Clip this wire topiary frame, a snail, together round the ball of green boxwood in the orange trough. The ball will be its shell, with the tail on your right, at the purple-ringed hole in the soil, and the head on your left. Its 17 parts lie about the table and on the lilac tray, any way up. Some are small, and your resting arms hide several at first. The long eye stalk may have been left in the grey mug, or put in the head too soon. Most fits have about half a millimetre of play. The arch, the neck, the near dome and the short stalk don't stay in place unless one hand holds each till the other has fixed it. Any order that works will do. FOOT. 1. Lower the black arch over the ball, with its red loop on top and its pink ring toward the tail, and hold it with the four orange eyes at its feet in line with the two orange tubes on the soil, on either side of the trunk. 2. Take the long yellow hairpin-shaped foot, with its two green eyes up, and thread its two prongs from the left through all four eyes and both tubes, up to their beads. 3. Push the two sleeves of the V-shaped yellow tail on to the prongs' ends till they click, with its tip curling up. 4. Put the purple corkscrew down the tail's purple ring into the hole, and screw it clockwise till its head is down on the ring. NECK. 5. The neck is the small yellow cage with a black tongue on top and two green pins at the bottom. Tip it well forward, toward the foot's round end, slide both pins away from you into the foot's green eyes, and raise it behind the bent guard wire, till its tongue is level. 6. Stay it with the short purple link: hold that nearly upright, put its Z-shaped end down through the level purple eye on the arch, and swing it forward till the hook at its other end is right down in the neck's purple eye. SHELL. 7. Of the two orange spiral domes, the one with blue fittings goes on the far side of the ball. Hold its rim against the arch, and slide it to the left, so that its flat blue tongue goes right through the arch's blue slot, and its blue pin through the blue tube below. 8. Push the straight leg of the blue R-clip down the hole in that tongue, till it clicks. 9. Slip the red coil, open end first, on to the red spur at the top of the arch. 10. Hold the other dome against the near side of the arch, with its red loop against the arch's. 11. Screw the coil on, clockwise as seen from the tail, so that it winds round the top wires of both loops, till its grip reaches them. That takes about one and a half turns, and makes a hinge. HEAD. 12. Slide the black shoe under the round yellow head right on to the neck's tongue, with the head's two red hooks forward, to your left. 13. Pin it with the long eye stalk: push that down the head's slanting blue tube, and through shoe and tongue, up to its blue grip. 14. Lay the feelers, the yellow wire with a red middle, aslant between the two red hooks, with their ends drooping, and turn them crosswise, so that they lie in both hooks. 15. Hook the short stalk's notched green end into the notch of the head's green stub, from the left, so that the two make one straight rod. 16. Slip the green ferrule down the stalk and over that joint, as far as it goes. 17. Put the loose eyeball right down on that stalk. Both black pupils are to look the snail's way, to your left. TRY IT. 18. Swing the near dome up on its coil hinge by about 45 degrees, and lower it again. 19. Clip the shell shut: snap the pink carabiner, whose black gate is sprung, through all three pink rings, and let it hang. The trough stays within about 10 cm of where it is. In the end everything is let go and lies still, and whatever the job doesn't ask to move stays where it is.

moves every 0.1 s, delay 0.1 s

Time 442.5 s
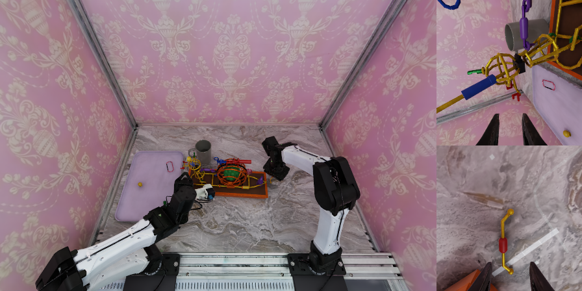C551 R570712378516598515578497437041 L468673356496531595484594469026

R497492504503500501500
R499495501
R500496500
R500498500
hold
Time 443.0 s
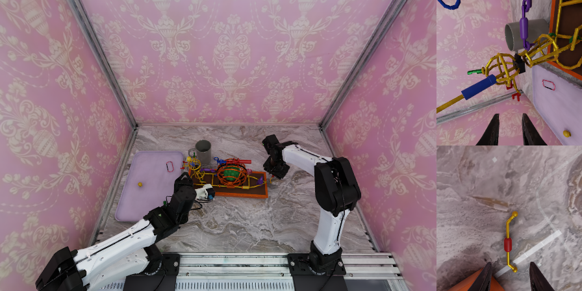C551 R569710380516597518577499437041 L468673356496531595484594469026

R500502499
R500502498
R501502498
R501502498
R501502498
R500502498
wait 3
R501508503500499500492
R501514506501499499492
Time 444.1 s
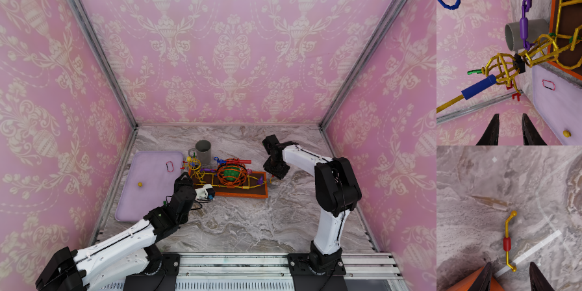C551 R569710379516597517577499437040 L468673356496531595484594469026

R501518507501499499495
R501520508
R501522507
R502522506499499499500
R503521505
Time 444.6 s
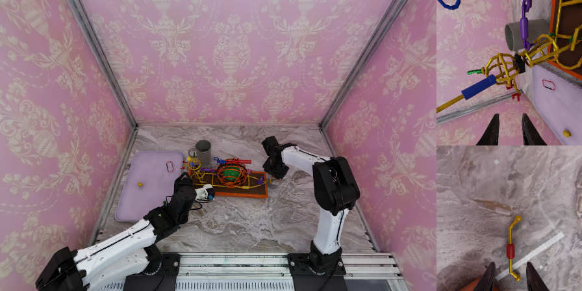C551 R569712381516597520577501437034 L468673356496531595484594469026

R503520505
R503520505
R503519504
R503516502
R503513501
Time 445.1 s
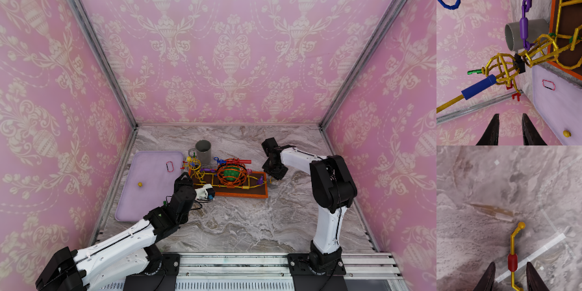C551 R570716382516597520577501436034 L468673356496531595484594469026

R502512501
R502512500
R502512500
R502510500
R500507500
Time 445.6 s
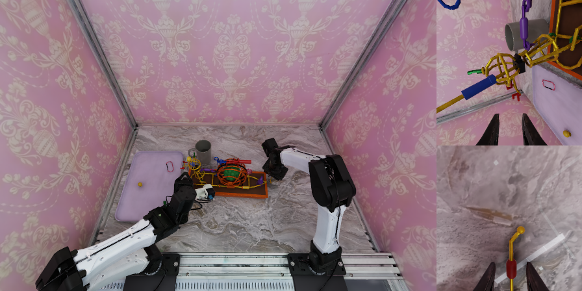C551 R571718383517597520577500436034 L468673356496531595484594469026

R498504500
R497502500
R497501500
R497501500
R497502500
R497502500
R497502500
R498501500
R498501500
R498501500
R498501500
R498501500
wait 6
R499501500501500500466
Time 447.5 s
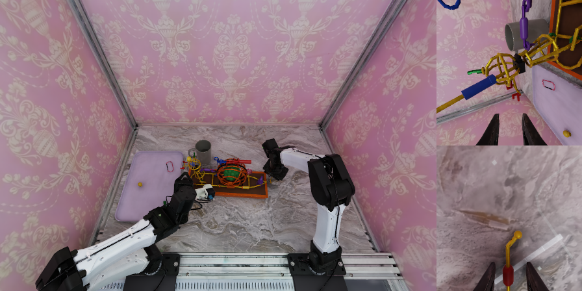C551 R571719383517597519577499437034 L468673356496531595484594469026

R499501500501500500466
R503501496499500498487
R505501494498500498490
R504501494498500498490
R504501495499500498490
R504492494
R503482493498500498490
R502475493498500498490
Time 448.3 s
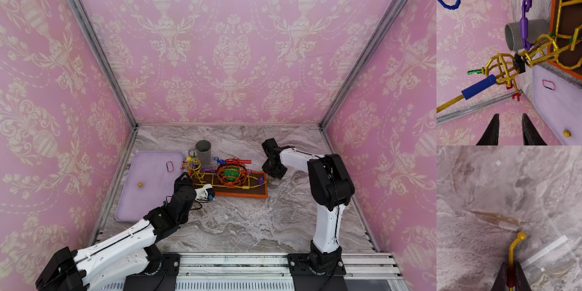C551 R570719384515597521578502437010 L468673356496531595484594469026

R502467494
R500468500
R498469507505500500490
R498471510507500501490
R497472512508500501490
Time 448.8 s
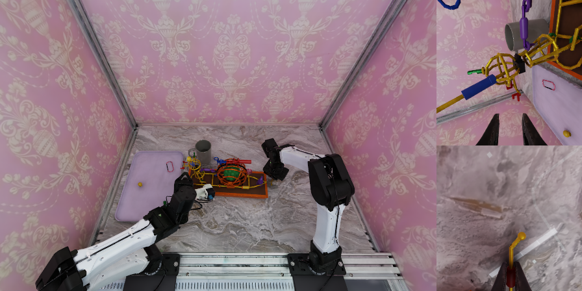C551 R571718379518598512578494438010 L468673356496531595484594469026

R497472514509500501490
R497472515509500501490
R497475514509500501490
R499484510506500500490
R501495504
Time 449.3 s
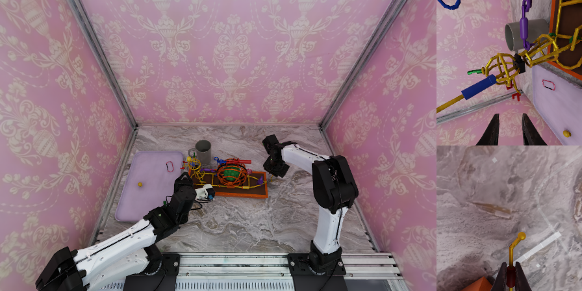C551 R570711382516597519578499438010 L468673356496531595484594469026

R501502501
R500503500
R500503500
R500503500
R500503500
R500503499
R500503499
R500503499
R500503499
R500503499
R494490494498490502490 L515506498497508501500
R487478488496481504490 L530511496494517502500
